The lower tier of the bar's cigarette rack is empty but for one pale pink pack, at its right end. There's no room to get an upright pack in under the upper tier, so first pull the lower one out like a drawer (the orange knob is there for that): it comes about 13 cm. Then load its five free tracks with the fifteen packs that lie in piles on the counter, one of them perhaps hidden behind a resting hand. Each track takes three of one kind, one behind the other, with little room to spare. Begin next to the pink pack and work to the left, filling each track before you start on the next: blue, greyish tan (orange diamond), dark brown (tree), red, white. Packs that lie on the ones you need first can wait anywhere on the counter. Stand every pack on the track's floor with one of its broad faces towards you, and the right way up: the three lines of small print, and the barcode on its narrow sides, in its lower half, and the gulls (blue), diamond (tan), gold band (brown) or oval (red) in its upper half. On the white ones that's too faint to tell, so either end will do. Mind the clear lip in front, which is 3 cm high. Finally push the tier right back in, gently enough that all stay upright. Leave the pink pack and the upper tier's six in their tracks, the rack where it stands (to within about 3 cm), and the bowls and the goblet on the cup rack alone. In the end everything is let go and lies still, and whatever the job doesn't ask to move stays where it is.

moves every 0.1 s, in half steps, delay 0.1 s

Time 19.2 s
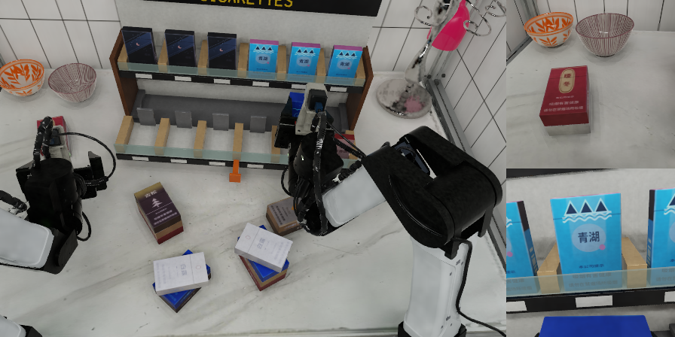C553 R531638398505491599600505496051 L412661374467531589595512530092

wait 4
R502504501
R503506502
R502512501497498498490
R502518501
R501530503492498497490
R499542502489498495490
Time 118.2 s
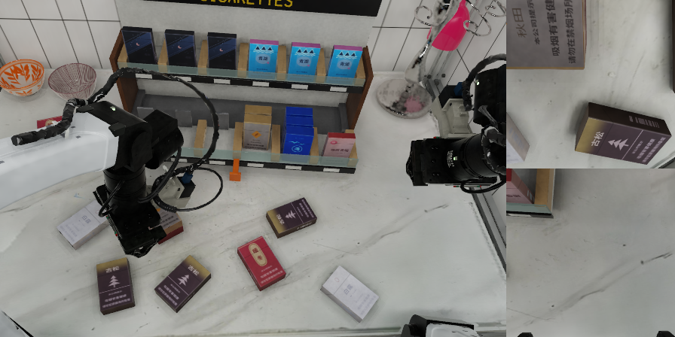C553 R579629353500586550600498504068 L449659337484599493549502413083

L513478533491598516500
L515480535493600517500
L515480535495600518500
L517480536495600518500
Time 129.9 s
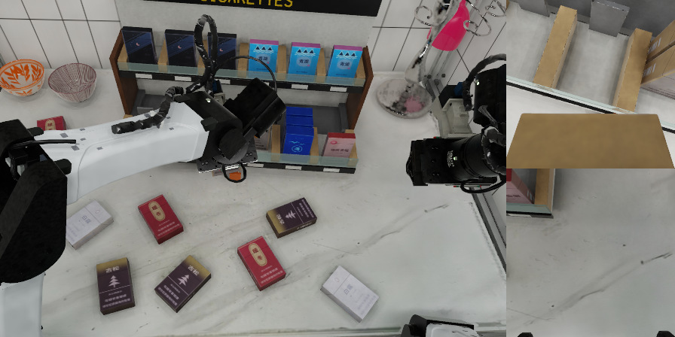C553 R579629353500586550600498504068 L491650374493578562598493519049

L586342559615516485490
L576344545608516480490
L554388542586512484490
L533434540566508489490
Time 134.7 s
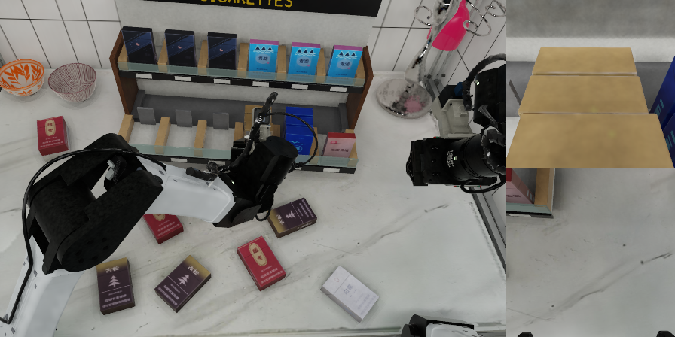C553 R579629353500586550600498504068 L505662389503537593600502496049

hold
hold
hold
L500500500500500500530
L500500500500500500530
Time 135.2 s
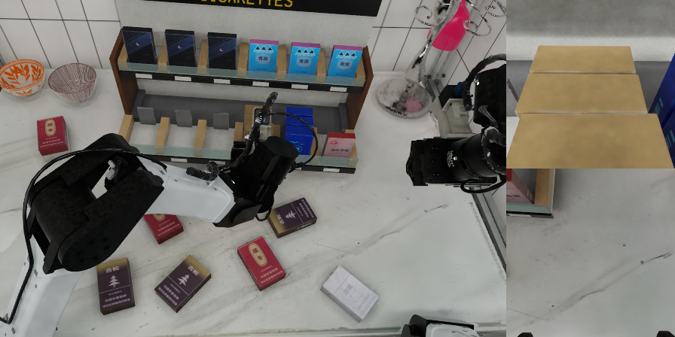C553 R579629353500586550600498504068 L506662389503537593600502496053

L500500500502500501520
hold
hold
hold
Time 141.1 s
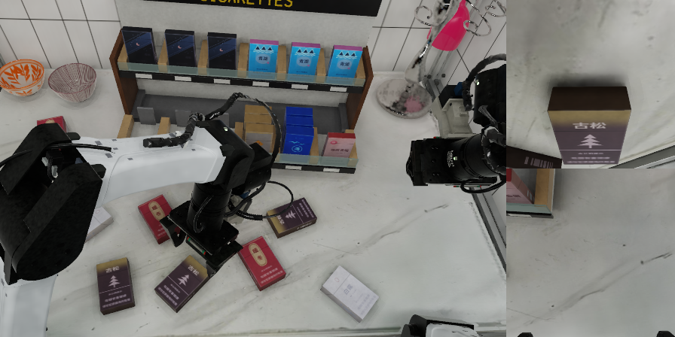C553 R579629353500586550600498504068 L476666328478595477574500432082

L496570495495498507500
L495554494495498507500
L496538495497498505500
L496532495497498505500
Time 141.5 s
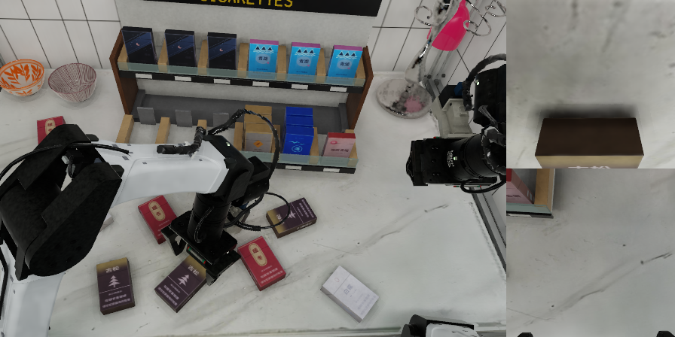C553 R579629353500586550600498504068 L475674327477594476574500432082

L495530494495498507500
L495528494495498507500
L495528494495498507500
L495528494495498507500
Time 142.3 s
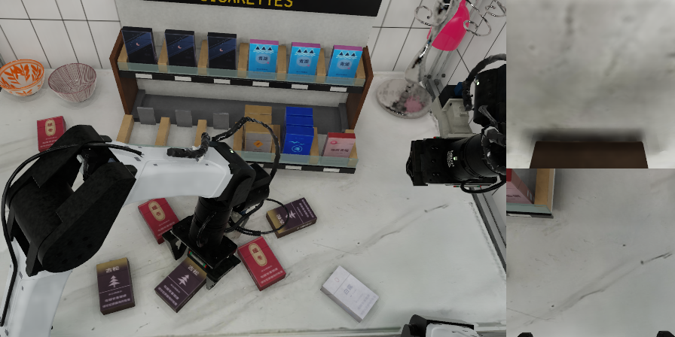C553 R579629353500586550600498504068 L475678327475593474574501433082

hold
hold
L498498499500500500460
L500500500500500500460
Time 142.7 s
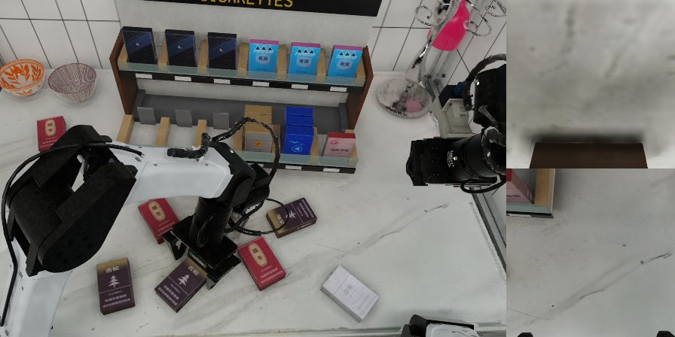C553 R579629353500586550600498504068 L475678327475593474574501433074

L500498500500500500476
L500498500500500500491
L500498500500500500492
L500498500500500500492
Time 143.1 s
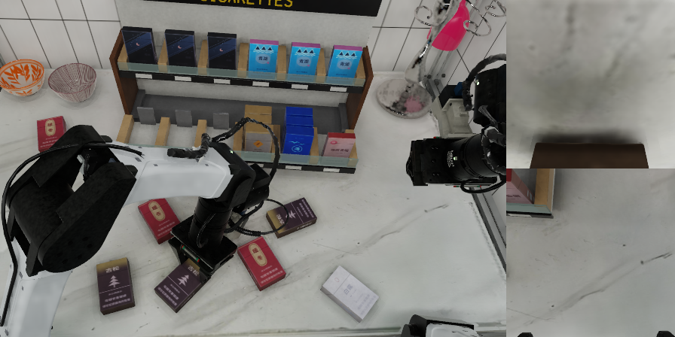C553 R579629353500586550600498504068 L475678327475593474574501433049

L500498500500500500492
L497494498
L495490494498500503490
L496474502500496500490
L497458508504494498490
L510434538518486488490
L525412566531478476490
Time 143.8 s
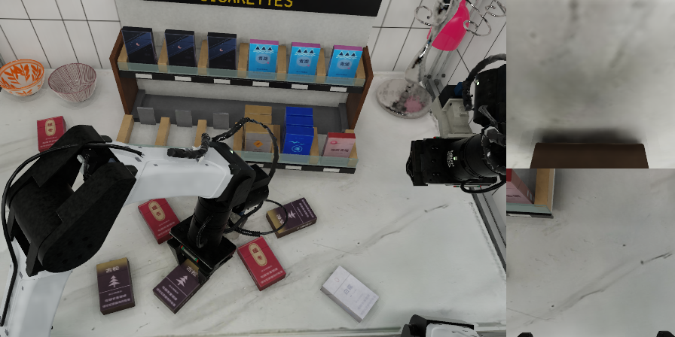C553 R579629353500586550600498504068 L474677326474593473575502434049

L537390605551470462490
L541380628563466454490
L538380645576466450490
L536380656583468450490
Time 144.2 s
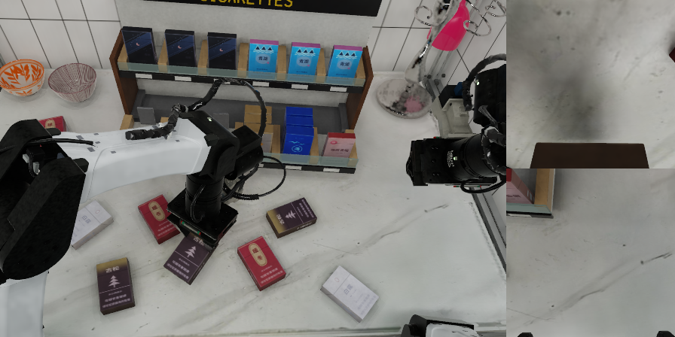C553 R579629353500586550600498504068 L478665338492599490584501445049

L530376661587468451490
L521374663592468452490
L509370659593468453490
L505360659598470453490
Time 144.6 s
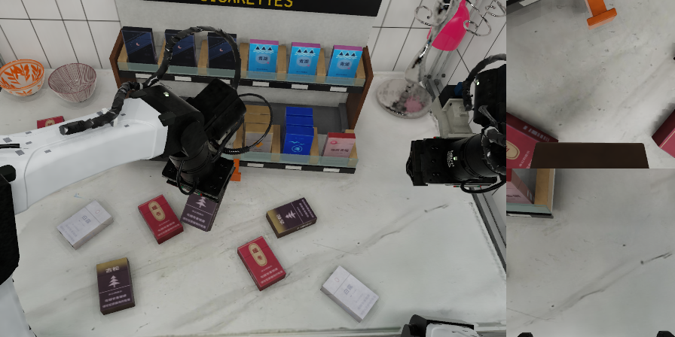C553 R579629353500586550600498504068 L481652356513596526591499459049

L500344655603468452490
L493330651606466452490
L488324640611462452490
L481318633612458454490
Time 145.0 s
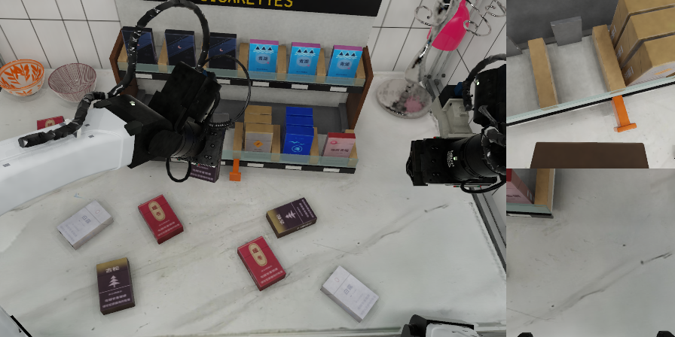C553 R579629353500586550600498504068 L480642374522575563596497471049

L493338616607456457490
L502354603600456460490
L517408592581462471490
L528470580560470483490
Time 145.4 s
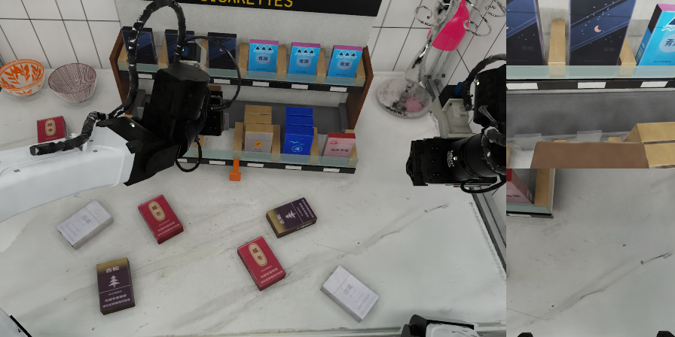C553 R579629353500586550600498504068 L481631390516540590599491486049

L524518560535480495490
L516534550520486502490
L501512537513490502490
L495492528512492501490
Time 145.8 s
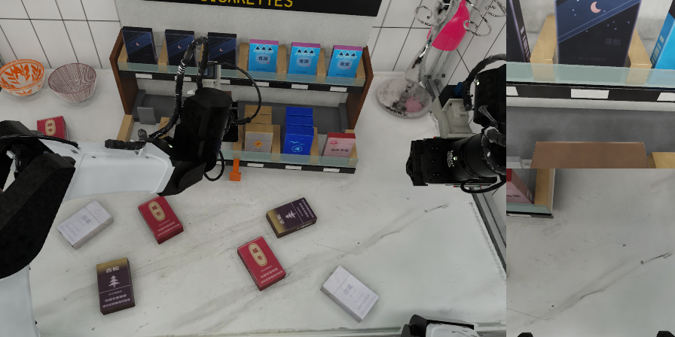C553 R579629353500586550600498504068 L485645398508533594600495493050

L496464524515494496490
L498450520518496495490
L498448520518496495490
L498450520518496495490
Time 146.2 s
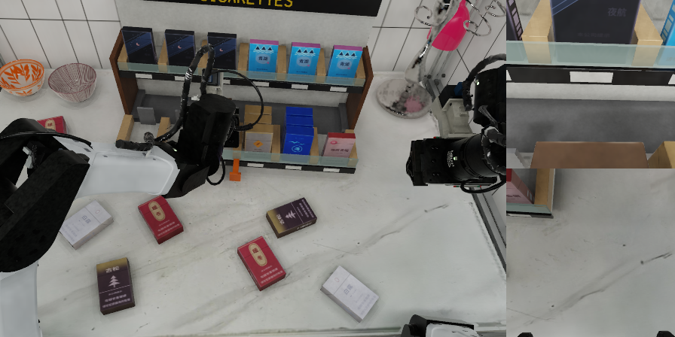C553 R579629353500586550600498504068 L485648398507535593600498493050

L498450520517494493490
L498450520517494493490
L499454519516496494490
L498468513511496495490
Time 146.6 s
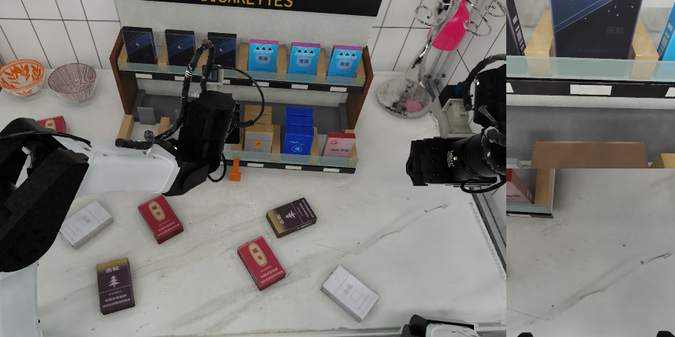C553 R579629353500586550600498504068 L485645400507532595600497494050

L497484508507498497490
L501494503
hold
L501504498
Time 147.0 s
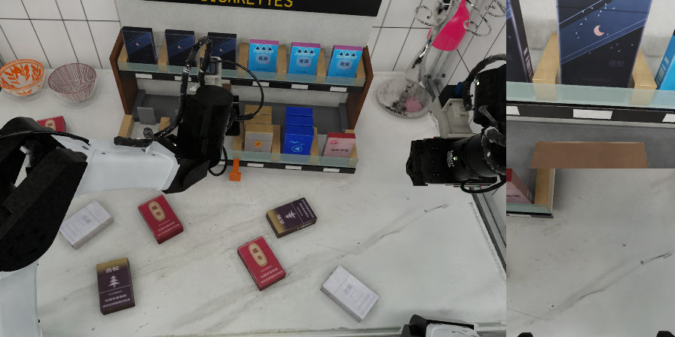C553 R579629353500586550600498504068 L485641401506527596600495495050

L501506498
L501504498
L501504498
L501504498
L501504498
L501504498
L501504498
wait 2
L501504498
hold
L501504498
L500504500
L500506500
L501510498
L502526501495500504490
L502538501492500504490
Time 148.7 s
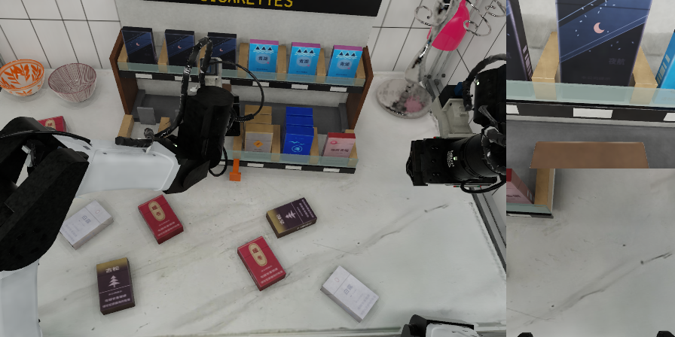C553 R579629353500586550600498504068 L485642401506527596600496495050

L502550501491500506490
L502552501491500506490
L502550504491502506490
L500546507491502506490
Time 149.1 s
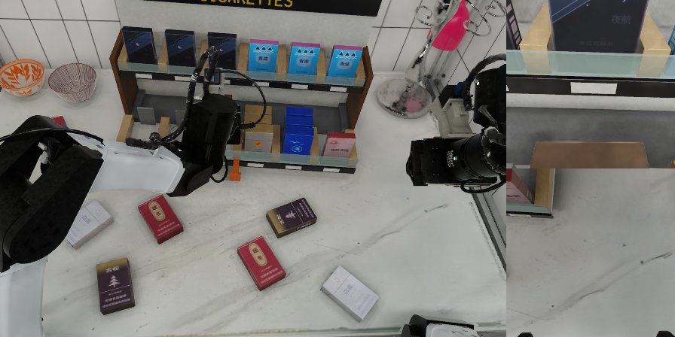C553 R579629353500586550600498504068 L485650401504532595600499496050

L499534509495500504490
L498520511
L498504511
L499500509
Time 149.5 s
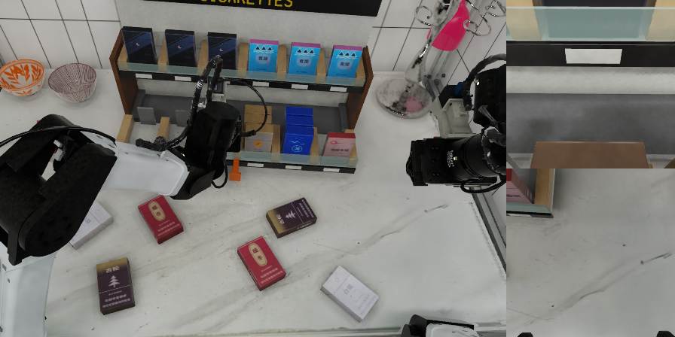C553 R579629353500586550600498504068 L485656402504535593600502495050

L498500506
L498500506
L498500506
L498500506
L498500506
hold
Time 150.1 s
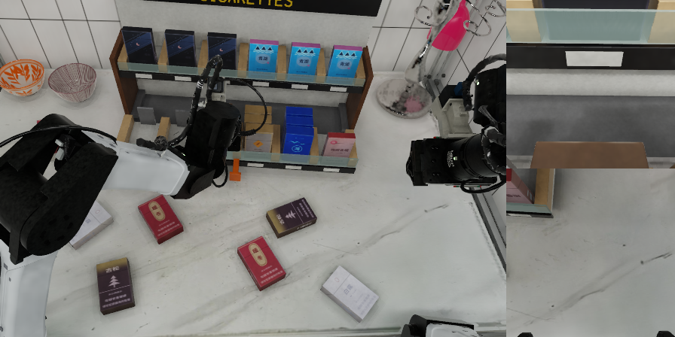C553 R579629353500586550600498504068 L485656402504535594600501496050

hold
hold
hold
hold
L500500500499500502521
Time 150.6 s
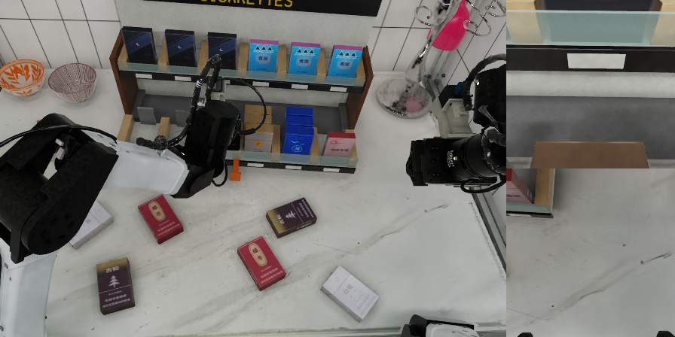C553 R579629353500586550600498504068 L485656403504535594600501496050

L501500498499500502521
L501500498499500502514
hold
hold
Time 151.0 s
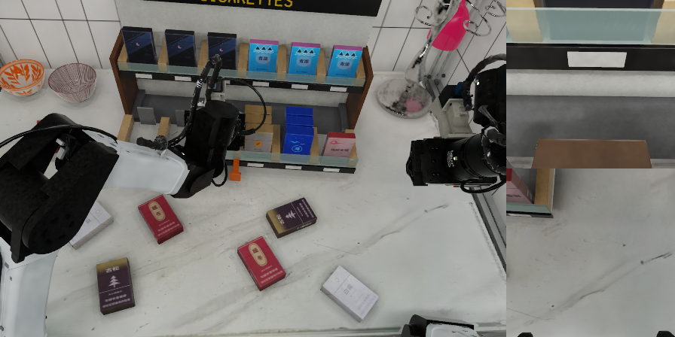C553 R579629353500586550600498504068 L485656403504535594600501496069

hold
hold
hold
L500494500
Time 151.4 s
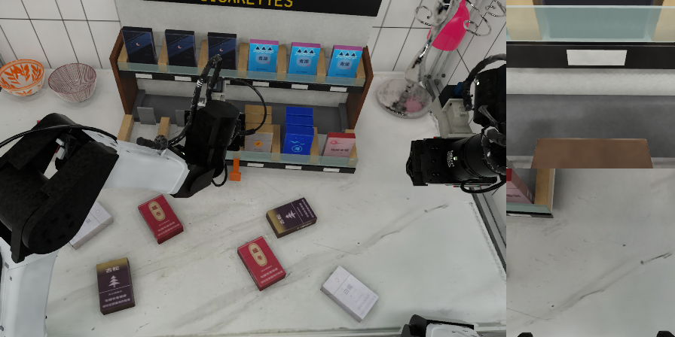C553 R579629353500586550600498504068 L485656403503536593600502496069

L501490498
L497484493498500499500
L492480487493498500500
L486464471482496502500
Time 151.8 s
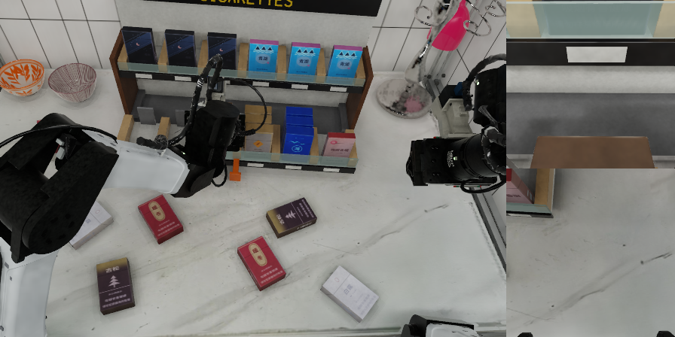C553 R579629353500586550600498504068 L484657402503537593600503496069

L481440458473492501500
L476408442461488497500
L474396429451484498500
L468410410442484496500
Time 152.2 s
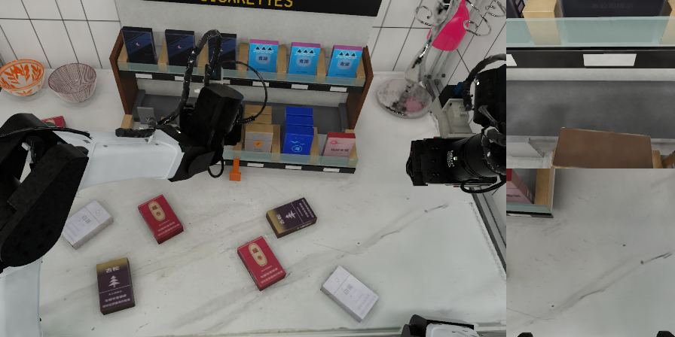C553 R579629353500586550600498504068 L482648398499549587600504498069

L457438393433484498500
L438482372428484499500
L426506361426484498500
L411528344423486498500
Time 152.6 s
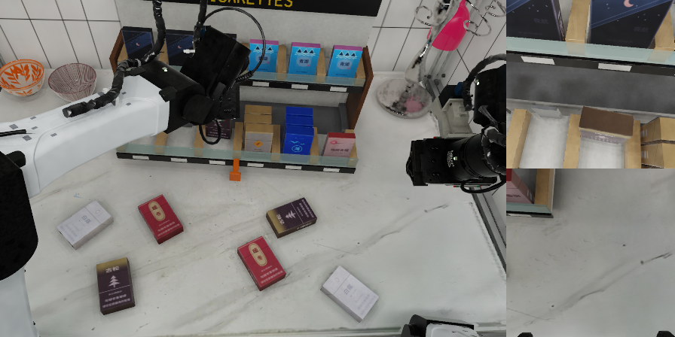C553 R579629353500586550600498504068 L480633388497569572600500504069

L408530337423488495500
L403526338424488494500
L404528339425488492500
L410540341426488491500
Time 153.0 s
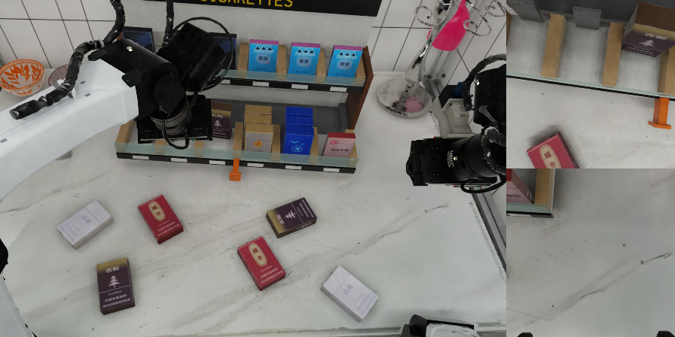C553 R579629353500586550600498504068 L468634368496589545600500508069

L417548346426490491500
L425558351430488488500
L431562357433488485500
L435576365440486485500
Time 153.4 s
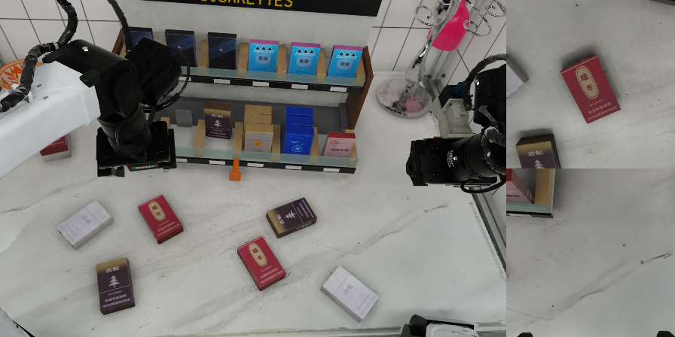C553 R579629353500586550600498504068 L456640349499599514599499515069

L438582372444486486500
L445586387453488487500
L452582401459488489500
L466564426471492492500
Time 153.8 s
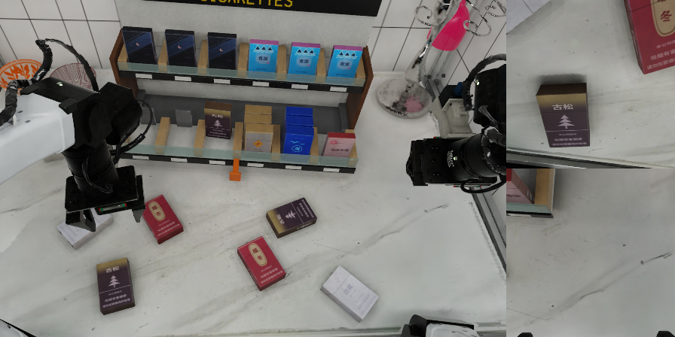C553 R579629353500586550600498504068 L444653332503599486597500524069

L478548444479494495500
L491524464488498496500
L495510475492498497500
L498504479494498498500
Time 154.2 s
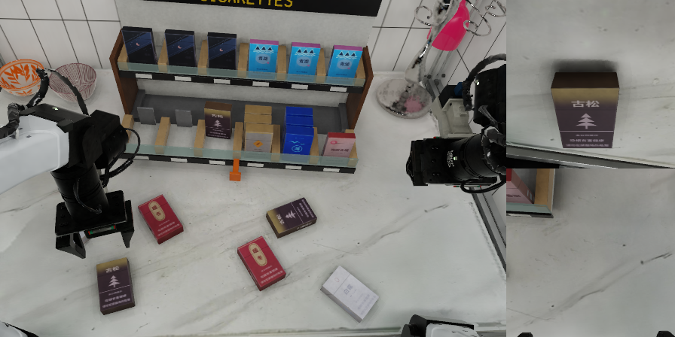C553 R579629353500586550600498504068 L441660326505597477596501527069

L494502477493498500500
L494502474493498500500
L494502474492498502500
L494500477493498500500
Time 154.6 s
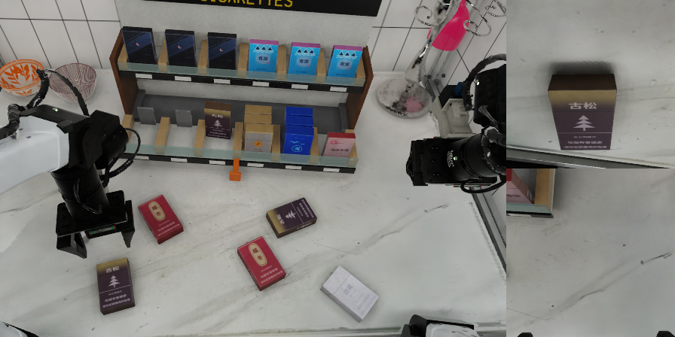C553 R579629353500586550600498504068 L441661326506597477596500527069

L496496485
L496496488
L497498491
L498500492
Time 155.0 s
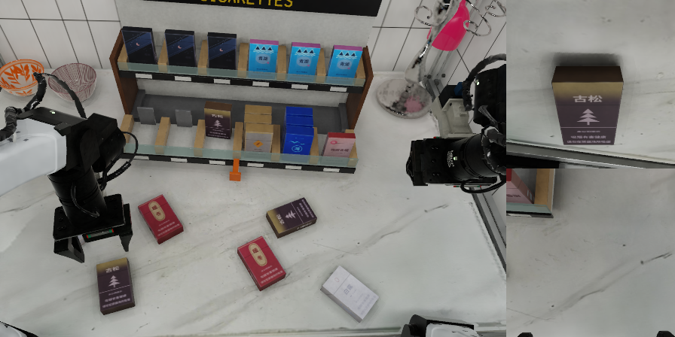C553 R579629353500586550600498504068 L441660324507597475596500527069

L498500496
L500500500
hold
hold
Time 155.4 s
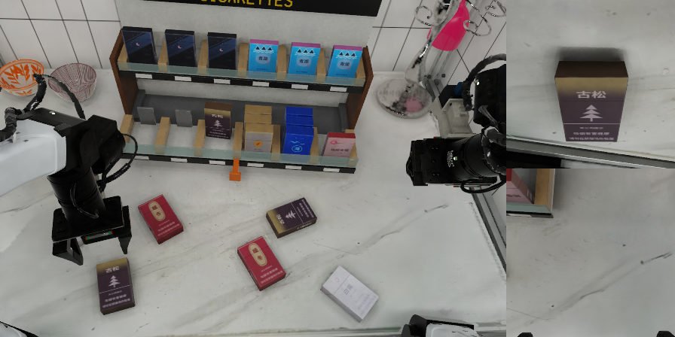C553 R579629353500586550600498504068 L440660323506596474596501527069

L503506509504500501514
L505510518508500498514
L507530525511500498508
L509548533514500497500
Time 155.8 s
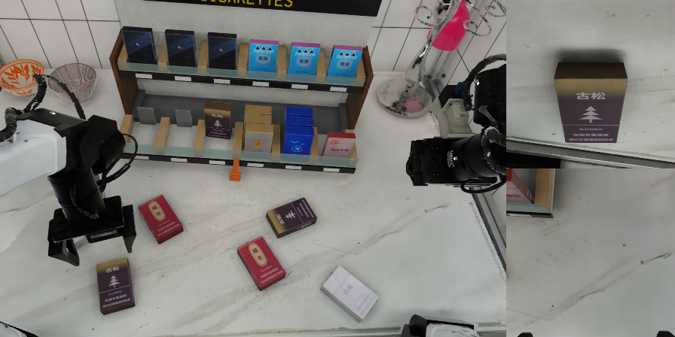C553 R579629353500586550600498504068 L441661324507597475596501527082

L506570526511500498500
L504584522506500499500
L501582513500500500500
L500572507499500502500
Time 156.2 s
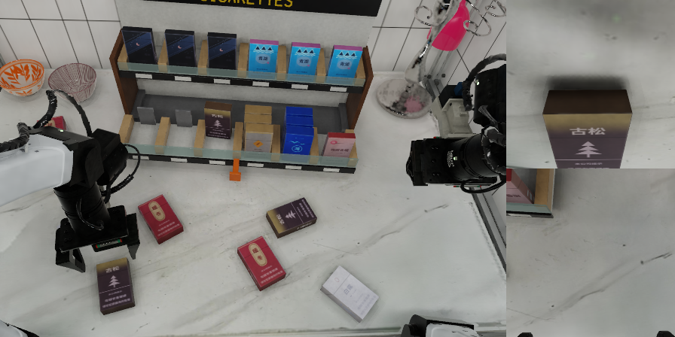C553 R579629353500586550600498504068 L441670324507597476596500527083

L502550508
L501536506502500501500
L502522508
L502516508
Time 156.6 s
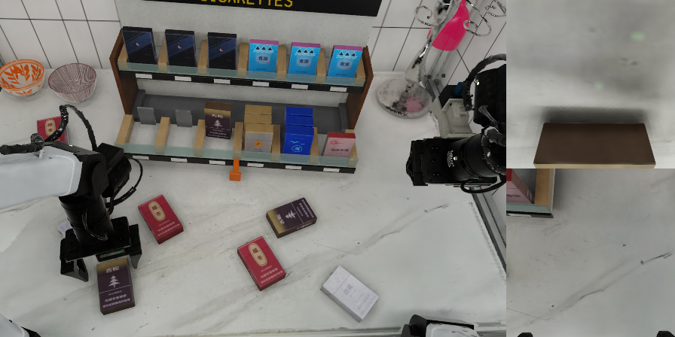C553 R579629353500586550600498504068 L440677323507597475596501528083

L502514508
L501514506
L501514506
L502510504
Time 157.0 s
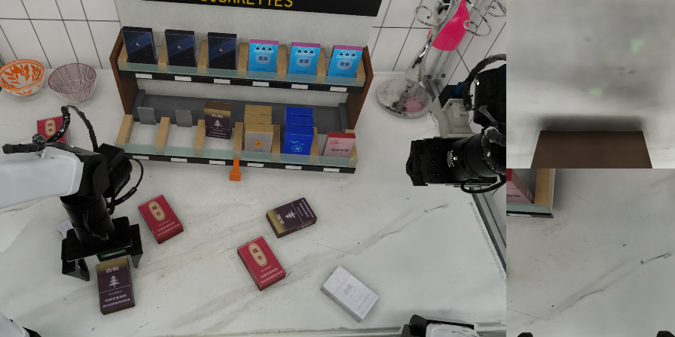C553 R579629353500586550600498504068 L440678324507597475596501528083

L501506503
hold
hold
hold
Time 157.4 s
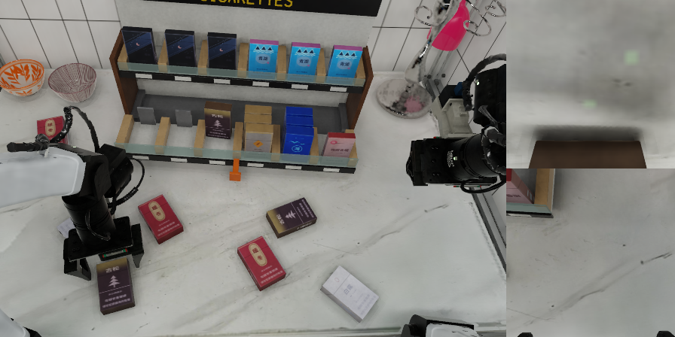C553 R579629353500586550600498504068 L441678324507597475596500528083

hold
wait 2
L501500498498500499460
L500500500498500499460
L501498498499500502476
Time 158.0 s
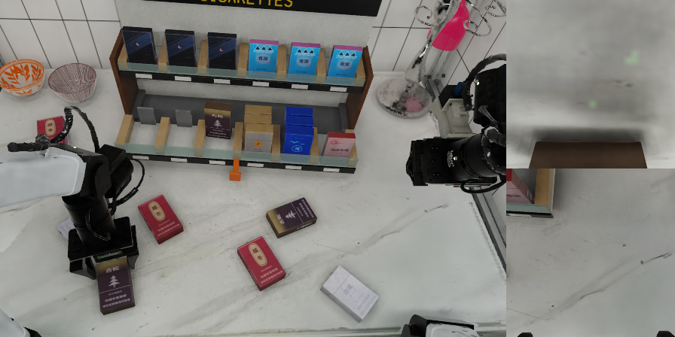C553 R579629353500586550600498504068 L441679324507597475596501528058

L500498500500500500491
L500498500500500500492
L500498500500500500492
hold
L497494493496500502490
L495490489493498503490
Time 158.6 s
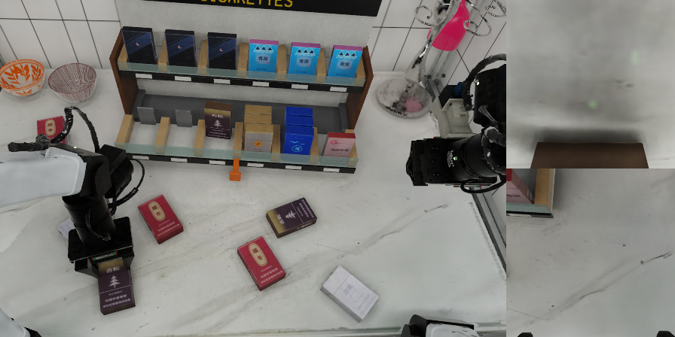C553 R579629353500586550600498504068 L441679324507597475596501528049

L495474497498498506490
L497460508506498509490
L507436546530498513490
L517418577551500518490
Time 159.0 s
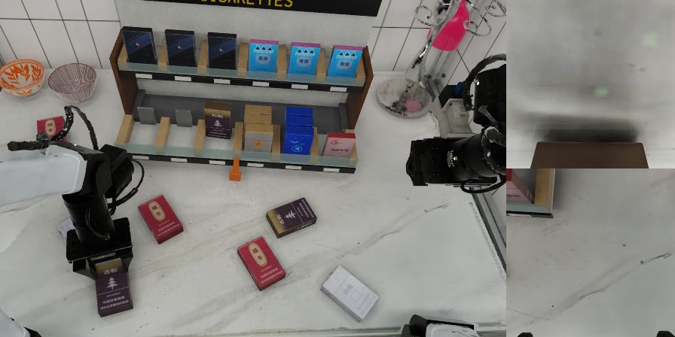C553 R579629353500586550600498504068 L440677323505596472596503528049

L534400606572504518490
L545396621584506519490
L558392627591508516490
L565388635596508513490
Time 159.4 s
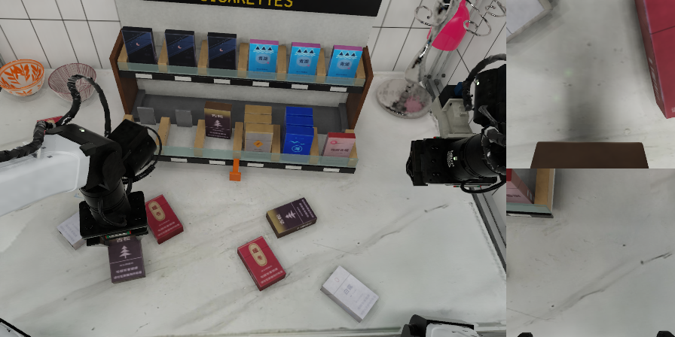C553 R579629353500586550600498504068 L447665335496600504597503523049

L572376642599508508490
L579366647603508503490
L586352647607508496490
L591342646611508491490
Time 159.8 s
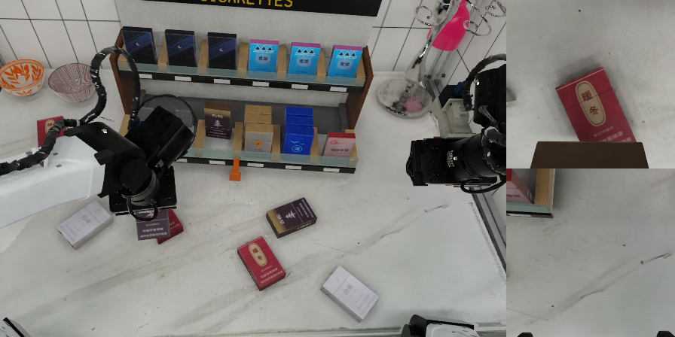C553 R579629353500586550600498504068 L459654351493590543599501514049

L591330643614508489490
L593318640618506484490
L584322628617504481490
L575332613616502480490
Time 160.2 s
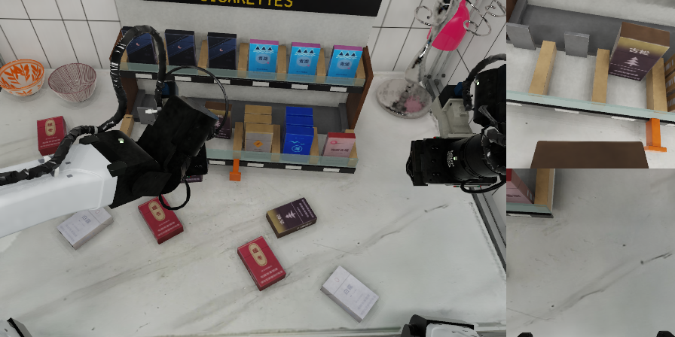C553 R579629353500586550600498504068 L473639369502561580600492504049

L557376597602502483490
L546402588592500486490
L533450579570500490490
L525486573551498494490
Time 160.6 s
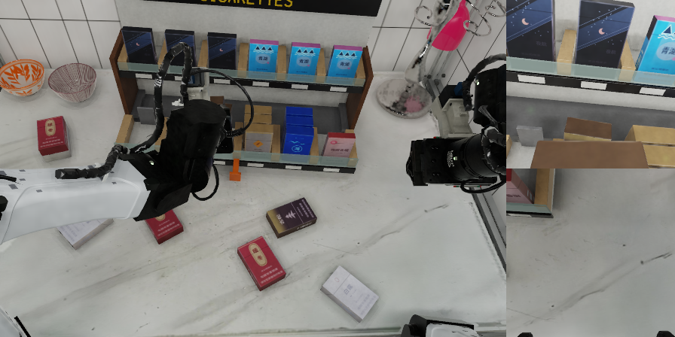C553 R579629353500586550600498504068 L483634384508527596599490495049

L504504561531496497490
L499512550519496501490
L499494536513498499490
L503480527511500498490
